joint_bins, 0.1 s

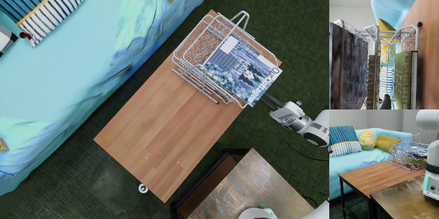R joints -84 70 1 -98 88 91 -34, 304 -463 49, 99 14 -4, -4 0 -100, 59. Camera 456 31 1168, 12 -10 -99, -70 -71 -1

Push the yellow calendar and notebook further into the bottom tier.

128 128 128 128 128 128 128 186
